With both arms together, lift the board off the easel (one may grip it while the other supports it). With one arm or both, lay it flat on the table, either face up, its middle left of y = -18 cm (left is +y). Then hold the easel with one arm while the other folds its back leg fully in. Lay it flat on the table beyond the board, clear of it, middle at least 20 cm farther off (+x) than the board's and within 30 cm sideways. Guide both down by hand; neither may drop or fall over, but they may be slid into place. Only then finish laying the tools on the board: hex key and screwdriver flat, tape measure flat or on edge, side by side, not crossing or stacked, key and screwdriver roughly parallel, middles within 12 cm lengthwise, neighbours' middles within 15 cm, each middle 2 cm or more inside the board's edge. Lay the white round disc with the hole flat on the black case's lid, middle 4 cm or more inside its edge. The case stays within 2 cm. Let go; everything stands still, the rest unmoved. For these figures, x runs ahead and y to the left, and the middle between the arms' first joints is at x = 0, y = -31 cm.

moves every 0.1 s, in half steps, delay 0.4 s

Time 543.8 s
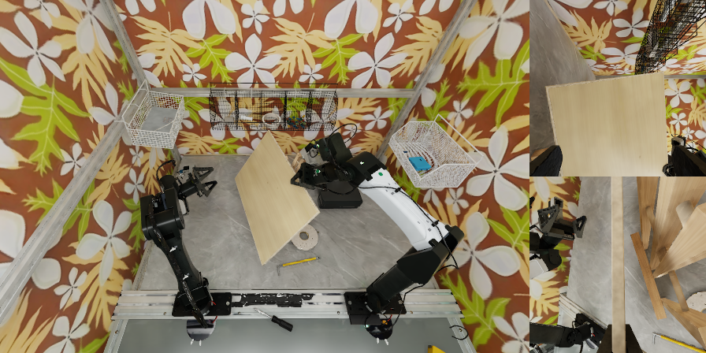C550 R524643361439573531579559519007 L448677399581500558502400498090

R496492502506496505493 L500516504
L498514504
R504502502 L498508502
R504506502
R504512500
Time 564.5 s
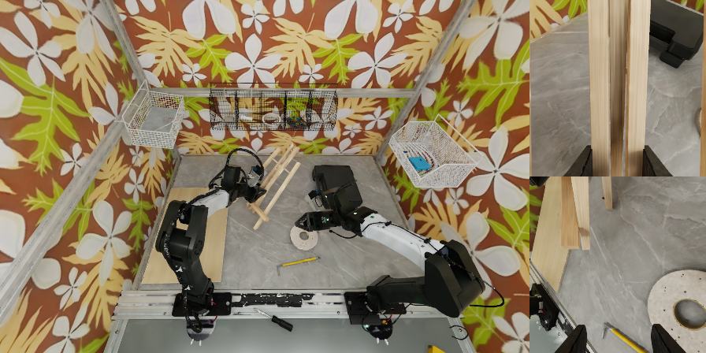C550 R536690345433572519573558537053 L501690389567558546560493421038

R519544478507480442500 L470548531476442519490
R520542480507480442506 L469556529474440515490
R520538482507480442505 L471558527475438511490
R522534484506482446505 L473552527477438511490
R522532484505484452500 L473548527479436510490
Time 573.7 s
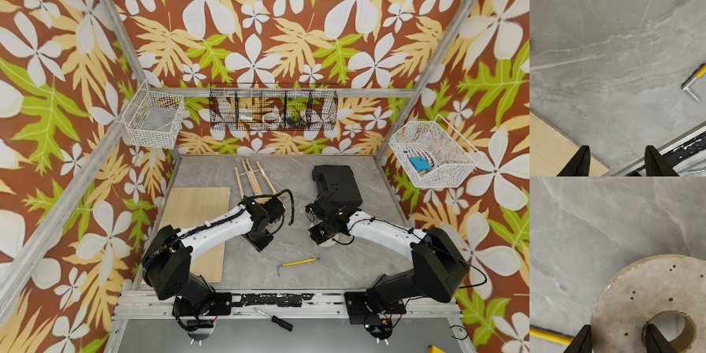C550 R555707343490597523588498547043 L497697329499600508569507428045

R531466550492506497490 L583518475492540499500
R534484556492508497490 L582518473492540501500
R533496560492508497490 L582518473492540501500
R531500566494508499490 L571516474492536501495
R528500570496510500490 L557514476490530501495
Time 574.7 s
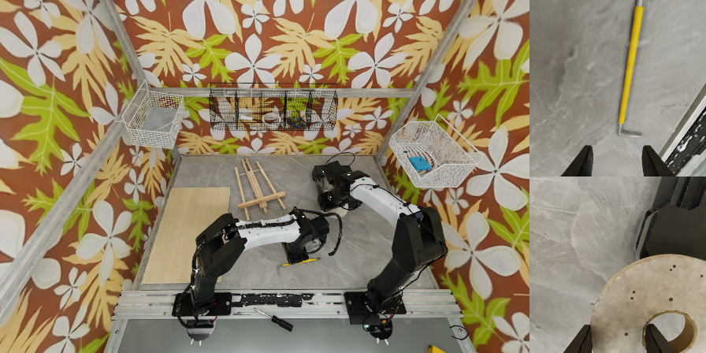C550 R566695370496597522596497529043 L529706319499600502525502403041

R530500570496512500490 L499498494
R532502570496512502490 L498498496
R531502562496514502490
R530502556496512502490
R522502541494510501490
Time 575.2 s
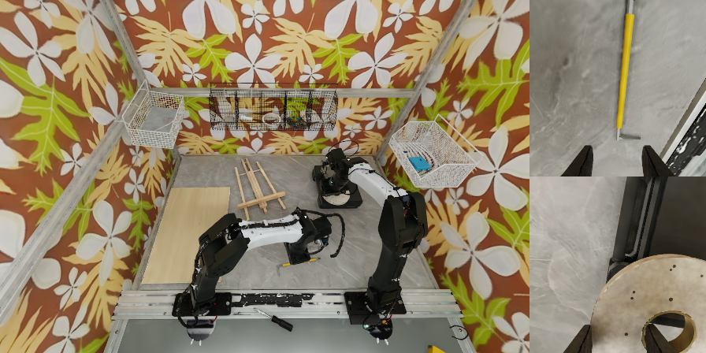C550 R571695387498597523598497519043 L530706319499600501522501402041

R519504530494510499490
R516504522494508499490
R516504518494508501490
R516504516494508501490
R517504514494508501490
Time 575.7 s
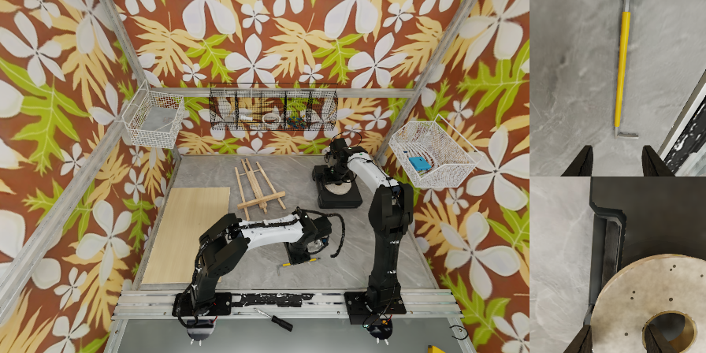C550 R576695402500597524599497512043 L530706318499600499522500402041

R513504512496506500490
R511504509496506500490
R513504510496506500490
R513504510496506500490
R513504506
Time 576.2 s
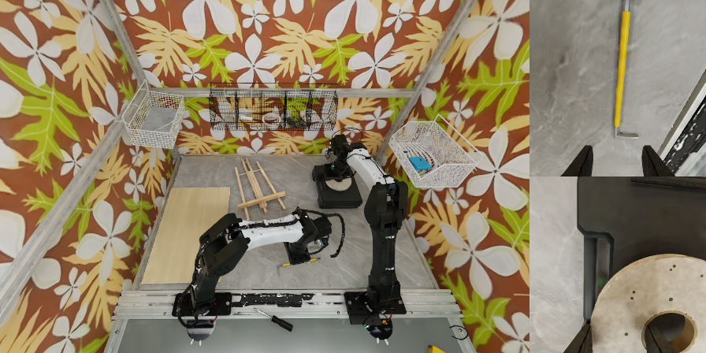C550 R578696407500597523600498508043 L530706318499600499522500402041

R512504499
R510504497
R508502497
R508502499
R508502499
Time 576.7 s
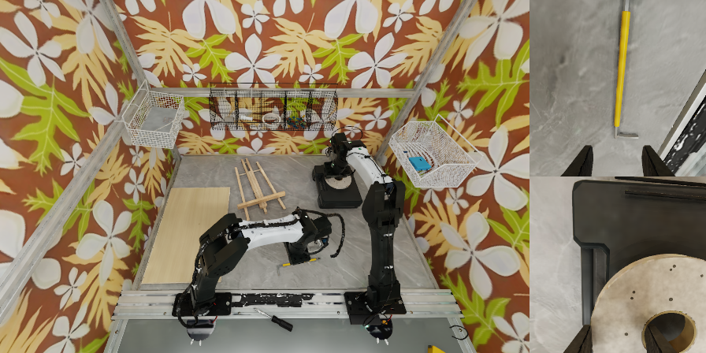C550 R579696409501597523600498506043 L530706318499600499522500402041

R506502499
R504502498
hold
hold
hold
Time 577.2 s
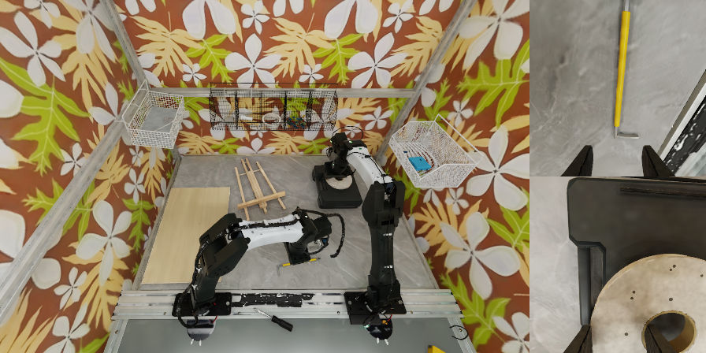C550 R579696409501598522600498505043 L530706318499600499522500402041

hold
R500520502 L512516501500504500500
R500540500 L526534503500508500500
R500544500 L534552504500510500500
R500536500 L538560504500512500500
R497512506504498500514 L528556501500510498500
R497506508506498501510 L522550502503506494500
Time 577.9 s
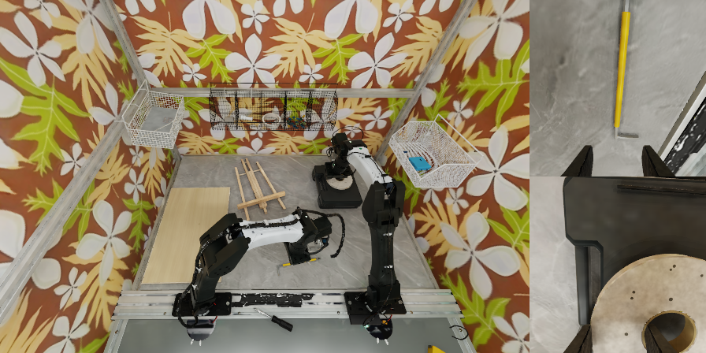C550 R580697409501598521600498505043 L530707319498600499521500402041

R498504502502498500517 L514544500503504494500
R498502498500498500507 L504548496
R499470492500500500500 L499544494
R500440486 L495538493
R500440486 L497524494
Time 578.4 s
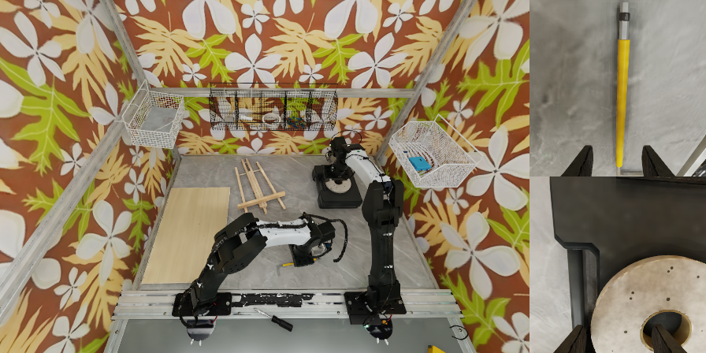C550 R580701409501598521600498505054 L535717320498600499517499401041

R510450465500512502500 L495516493500502500476
R521468438498524502500 L493512493500502502476
R532476415498538500500 L491512493500502504471
R538474416506544499500 L489512493500502504483
R537476426512548499500 L478490496498502504494
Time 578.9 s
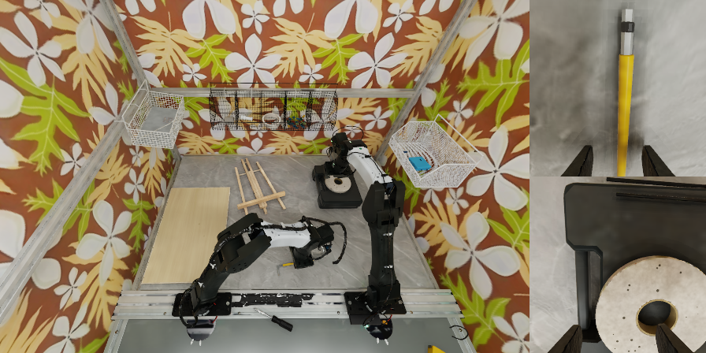C550 R580696409502597523600497504059 L536723320499600500517500401035

R538486430514550500500 L470470499498502504494
R540492432514552500505 L447452502498502504494
R540494430512554499505 L429436506
R540494430512554499500 L416434511500502500493
R540494428512554497500 L414438516
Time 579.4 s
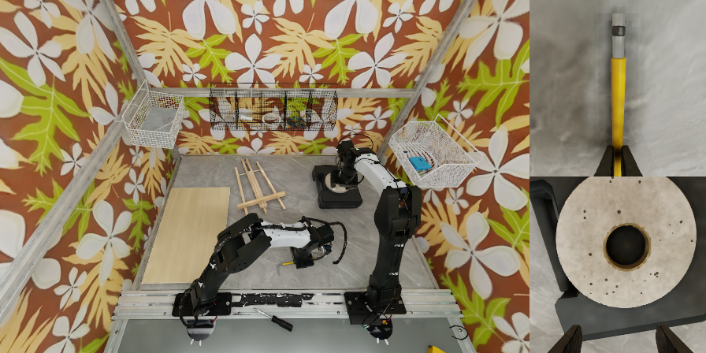C550 R586695392507598517598496482059 L536723320500600500516500401007

R532494445512542497500 L432458510
R533496441510542497500 L432466510500504498493
R535498438510544497500 L428470510500506498493
R531500443508538499500 L437472509
R534500435508540499500 L436466513502506496493
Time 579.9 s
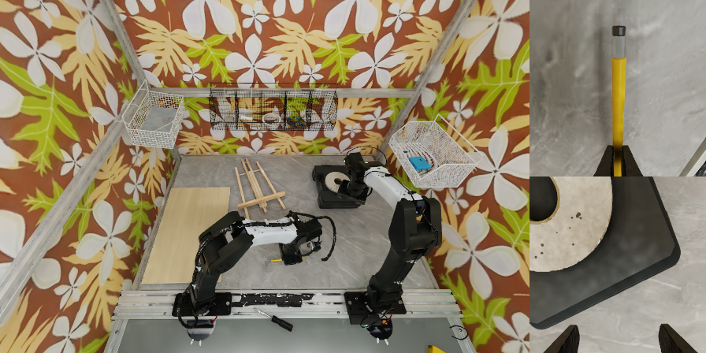C550 R593696378514598516588495453064 L523715321498600499515499401008

R536502432508544497500 L432466512502506496493
R531504437504536496500 L439470507502506496493
R537502436504538496506 L431468508
R544502433504540496506 L426468510502506498493
R542504430502536496500 L431474506
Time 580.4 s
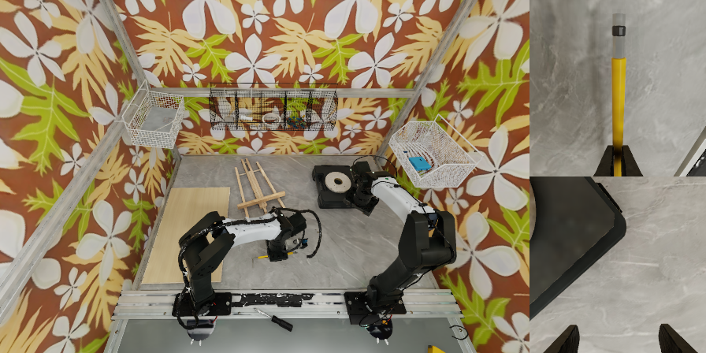C550 R599697367519597515574496433064 L511712323497600499513499401008

R552498433502534496500 L424474510500506500493
R560496436502532496500 L420478509500508500493
R568500431500532496500 L412478510500508500493
R569500425498530496500 L410484512500508500493
R565500423496528496500 L414492512500510498493
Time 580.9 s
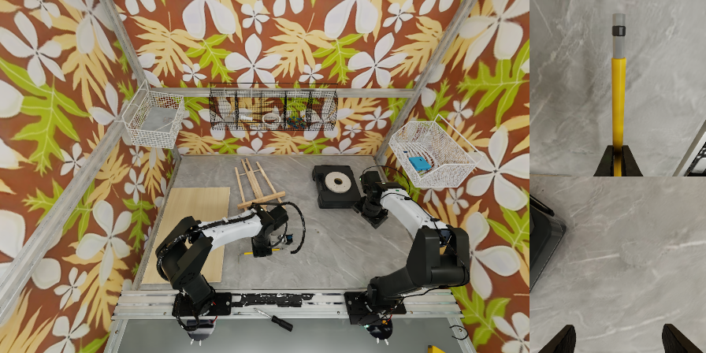C550 R606697356523597513556498417069 L498709325498600499512500401008

R561500422496526496500 L414500514500510500493
R556502416494524495505 L416504517500512500493
R552504411494524495505 L419504521500512498493
R548504411494522495500 L423504523502512496493
R541506408494522495500 L423504525504514496493
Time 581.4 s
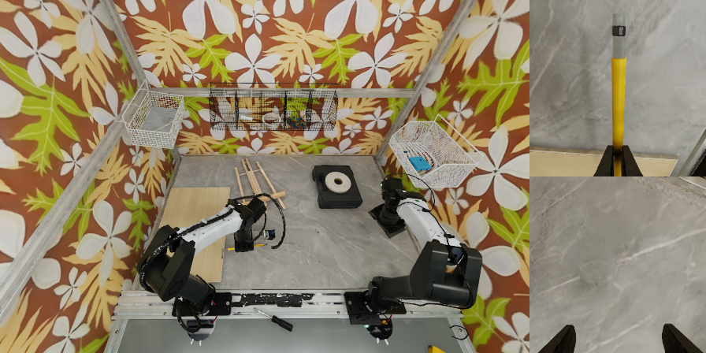C550 R620696346526596509535500406069 L481707329498600499511499401008

R537508406494524497500 L425506526504514496493
R531512405492524497500 L427506526504514496493
R523514402492524499500 L427506526504514496493
R517516401492524499500 L425510526502514496493
R513516401492524499500 L425514524502514498493
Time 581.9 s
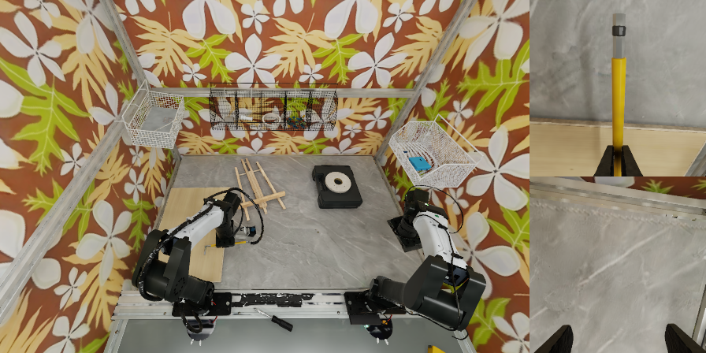C550 R632695332529595505513501401074 L463710334497600497510497401008

R503518400492526499505 L425514526502514496493
R497522399492526499505 L426510530504514496493
R492522409492522499500 L434506531504512496493
R486522408490522497500 L440500535506512497493
R482522409489520495500 L444498536506512497493
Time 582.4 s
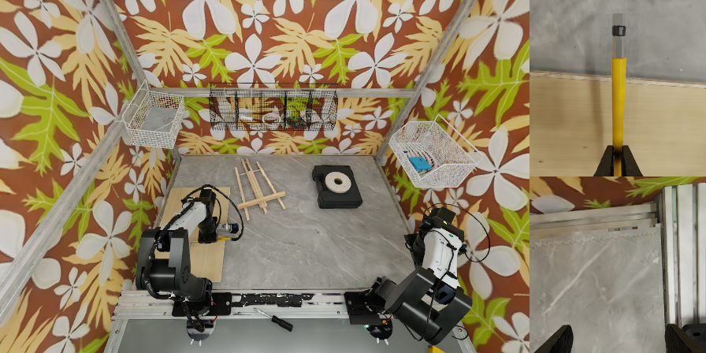C550 R639695315531595497489501401075 L447713338498600498508498400008

R479522405489522495500 L444498532506510497493
R477522403487520492500 L465496524506508497493
R477522403485520492500 L484494516504506496493
R476522407483516492500 L499490510504506496493
R478522407483514492500 L501490508
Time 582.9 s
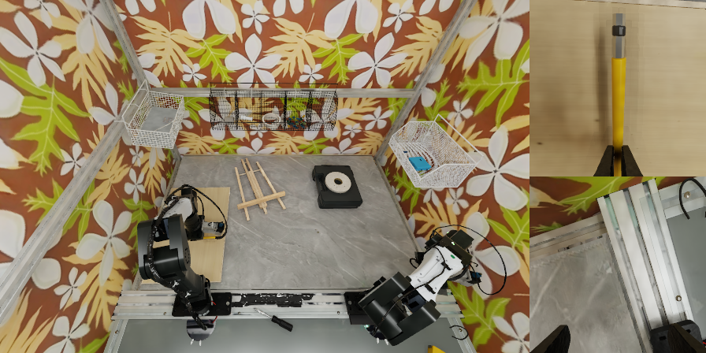C550 R640697297533594489467501406078 L433716342498600497504497400008

R480522409483514492500 L501490508
R484522414483512490500 L501490508
R491520420485508488500 L501490506
R496518427487504486500 L502494502
R503514436487500486500 L500496498
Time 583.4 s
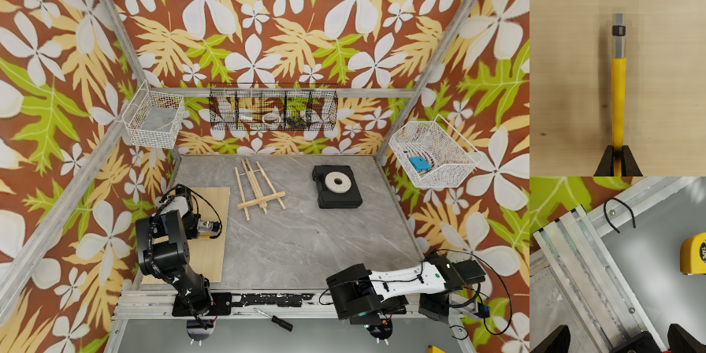C550 R636699278537590476446500416078 L429717344498600498501498400008

R513510457489492487500 L500496498
R518508466489488487505 L500496498
R520506470491490487505
R515506472491492487500
R517506476493492489500
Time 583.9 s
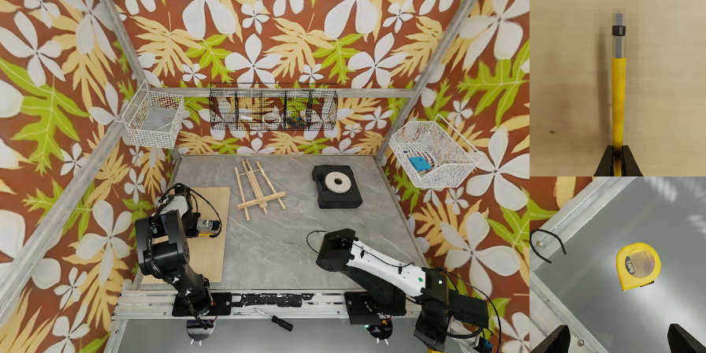C550 R631702260534586462429497429078 L429716345499600500501500400008

R516508482493492491500
R516510484495492491500
R514510485495494491500
R512510485495496491500
R512510485495494493500
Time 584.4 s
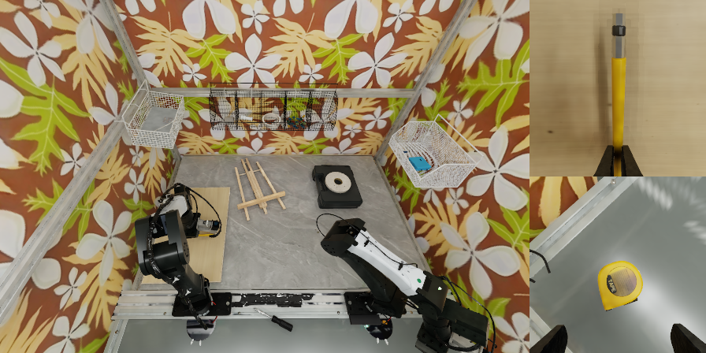C550 R631702253537583458427497431083 L429716345499600499501499400008

R511510491497494494500
R513508495496492496500
R514508502496492496500
R512508501496492496500
R510510501496492496500
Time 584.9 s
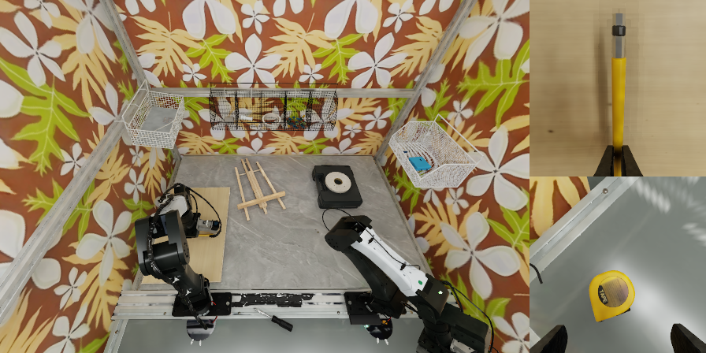C550 R631702249538581455426498433083 L429716345499600499501499400008

R510510503498492496500
R510506503498494496500
R508498501496496496500
R506496499
hold
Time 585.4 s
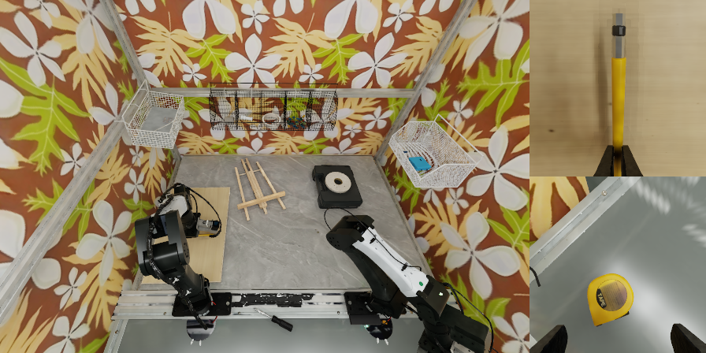C550 R631703249538581455426498432083 L429715345499600499501499400008

hold
hold
hold
hold
R509520495 L500522500
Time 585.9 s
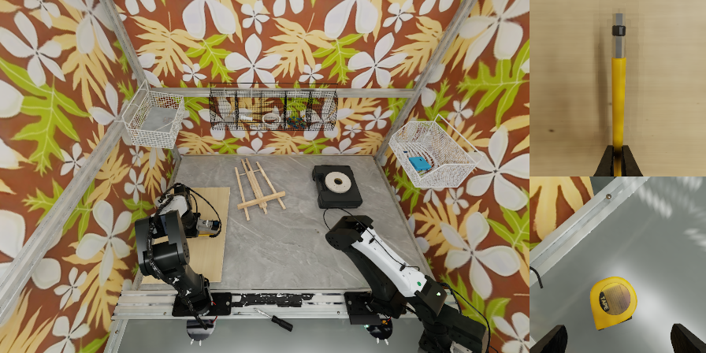C550 R632703249541579455427498431083 L429715345499600499501499400008

R517538490 L500542500
R522550486 L500546498
R522546480 L501546492
R521530474496506496500 L501536492496500500514
R519518472493506493500 L501526492496500500511
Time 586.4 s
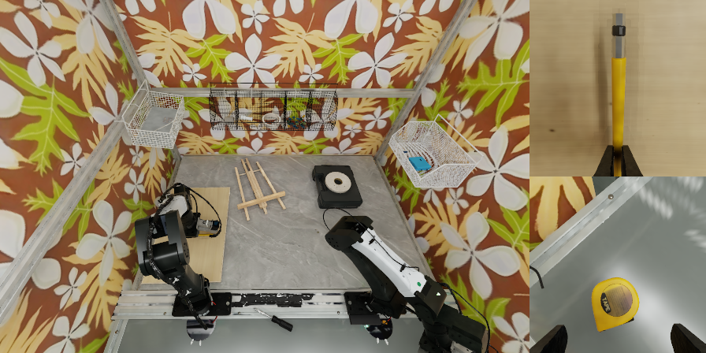C550 R633705249541579456428498430083 L429716346499600500501500400008

R517514474493506493500 L503520490494500499517
R515514478493506493500 L504518486494500499508
R510516479494506495500 L506488485492500499505
R510514481496506496500 L506458483492498499500
R508506483496506496500 L504458484494498499500
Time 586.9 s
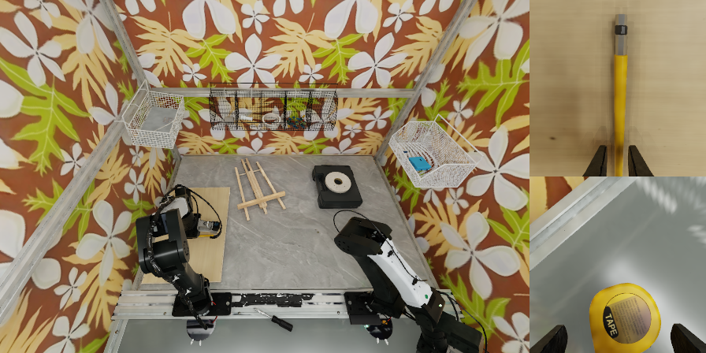C550 R636714249540582459430498429083 L429719347498600502501502400019

R506504483496506496500 L521456478
R504504484496506496500 L539466462492498499500
R501504488498506498483 L558478446490498499500
R499502492498506500483 L568488437490498499500
R499498492498506500460 L570500430490496499500
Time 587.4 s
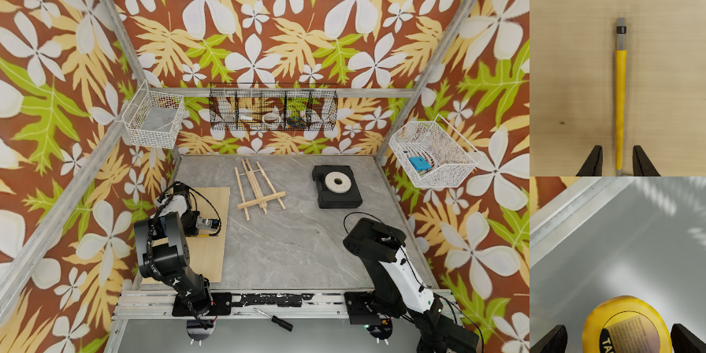C550 R638719247541581458430498429083 L429713347498600503501503400026

R497500494500506500460 L568504429488494499500
R492476499502504500460 L568504431490490501500
R489452505502500500460 L570502433490490501500
R486440513504496502460 L564504435490490501500
R507436529506484505490 L560504436490488501505
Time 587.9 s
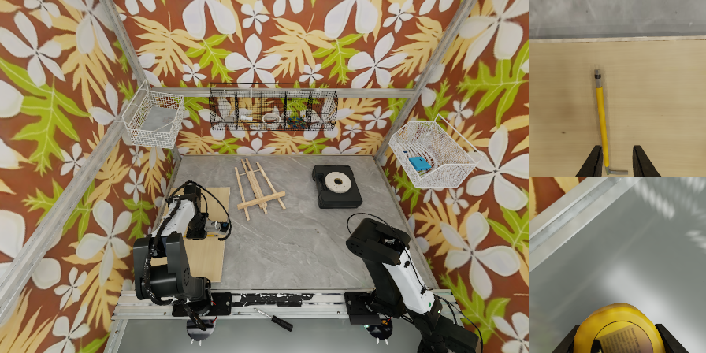C550 R639719245542580456430498429055 L441706340499600504497504400026

R522450551509472509490 L560504434490486503505
R525468559513468512490 L553506442490486503500
R526478569513466514490 L551506441491486505500
R528480570513464512490 L549506443491484505500
R531476578511460511490 L555506442493488505500
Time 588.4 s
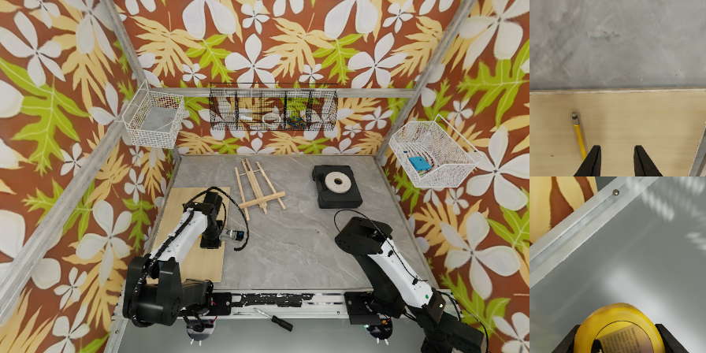C550 R639711247544579457431498427055 L457704330501600504496504400029

R529472578509462511490 L555504444493488505500
R525470581507462511490 L556506452493492505500
R519470581507464511490 L559506458495494506500
R511472580505466513490 L564504465497500506506
R505472579502466514490 L568504467500504504506
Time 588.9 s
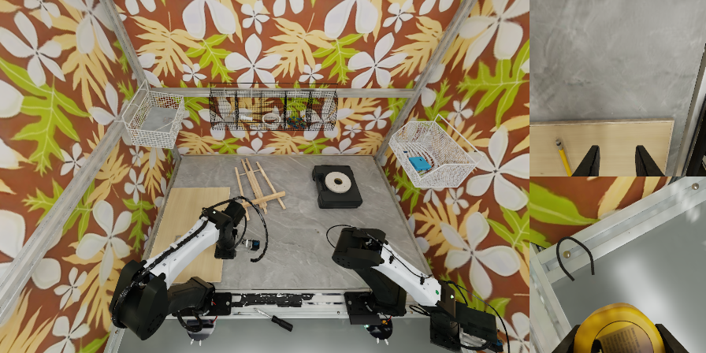C550 R644708262546585475454499411055 L471702320501600502494502400030

R497472578500466514490 L566504465500506504506
R491470576500468514490 L565506463502506504500
R483470575498468516490 L565506459502506502500
R479470574496466516490 L564506455502506502500
R475472576494464513490 L562508451504508500505
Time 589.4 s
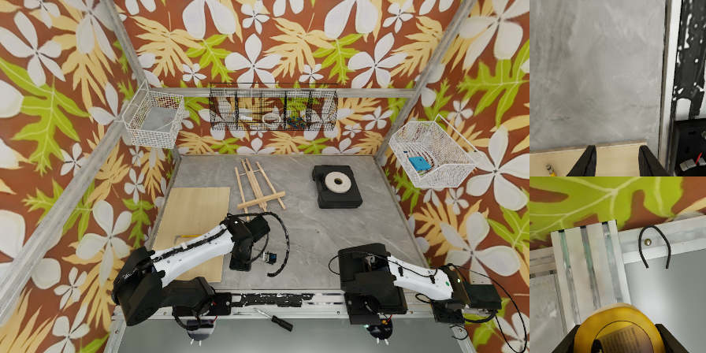C550 R648705280544590493484500401055 L485701310500600499486499401036

R472474573495462511490 L561508445504508500505
R478478548495474509490 L544510463
R485478547496474504490 L541510462504502500500
R490478555498468500490 L539510456504504500500
R486478573498458498490 L543510440504508500505
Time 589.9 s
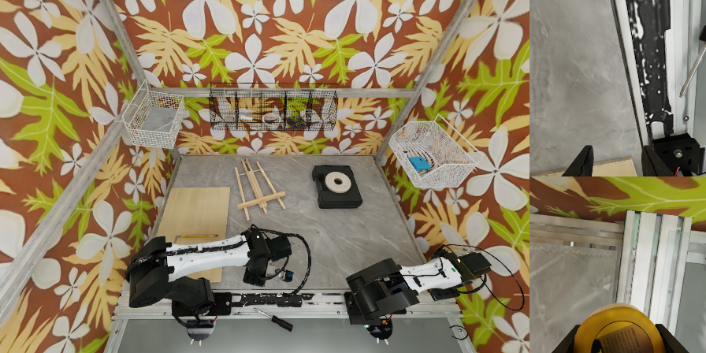C550 R645702298536593505515499401055 L497701299499600498474498403041

R485476579500454496490 L544512433502510500505
R483474583503452494490 L538512432502508500500
R480472584505452494490 L534514429502506500500
R476472586505450494490 L528514433502506498500
R470474585505450494490 L525514438502504498500
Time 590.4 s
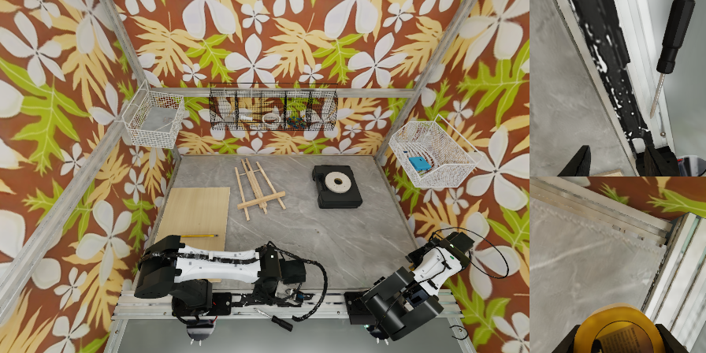C550 R640702310530595511539498408055 L504701287498600499465498406046

R464474583507450493490 L518514464
R459474580507452493490 L516512484
R475476558507466495490 L512512497502494500500
R476476552507470495490 L512512501
R476476548506472497490 L512512501
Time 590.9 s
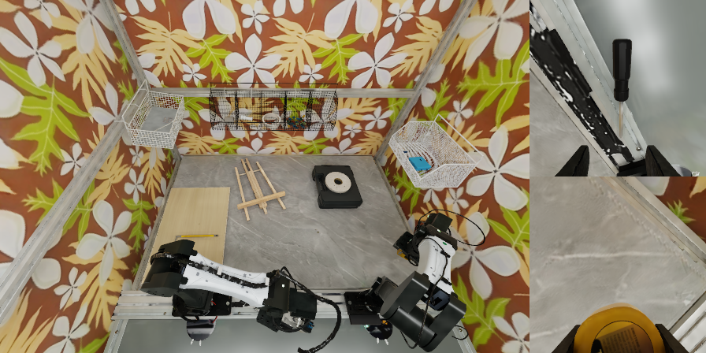C550 R633701325525595520567498426055 L508701272498600499456498410047

R470476549505470494490 L510512503
R482476538504478496490 L508510501
R486478533506482497490 L506504503
R487478529506484497490 L504502502
R482480530504482496490
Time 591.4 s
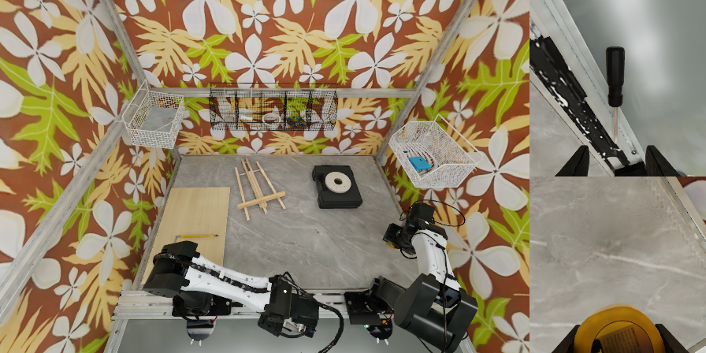C550 R625700334520594526582498443055 L509702271498600499457498410047

R484480530504484496490
R487480527504486496490
R489478527506486497490
R489478527506486497490
R491478527506488497490
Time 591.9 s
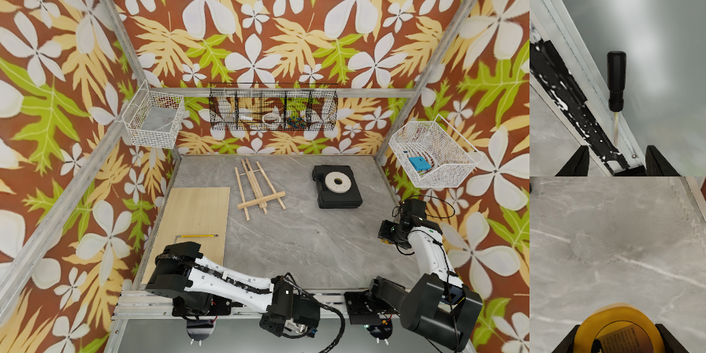C550 R621700338518594529588498453055 L510703271499600499458498409047

R493478523506490497490
R498478520506492499490
R500478516504494498490
R502478514504496498490
R502478514504496498490
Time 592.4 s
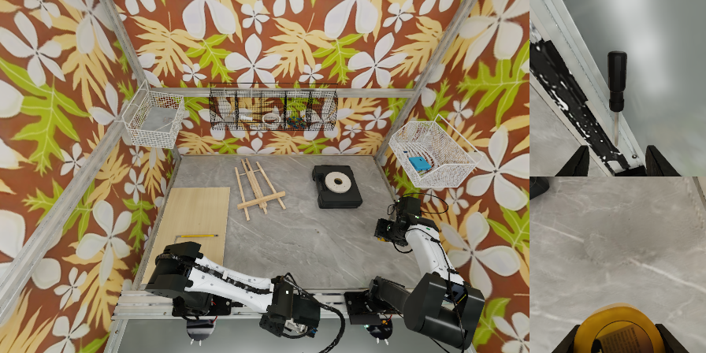C550 R619700340516594530591498458055 L510703271499600499458499409047

R503480512504496498490
R501484508
R500494502
hold
R498502496
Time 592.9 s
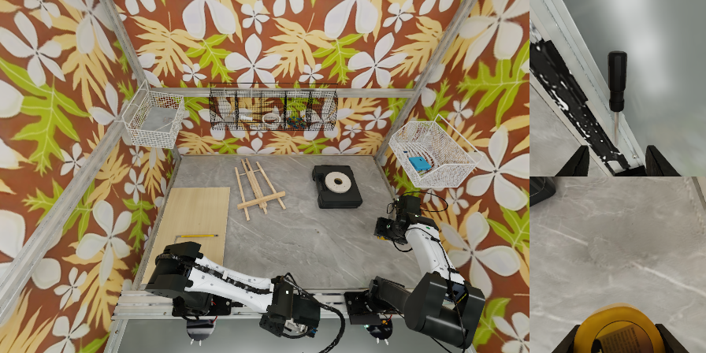C550 R618698342516593532591498460055 L510703271499600499458499409047

hold
hold
hold
hold
hold
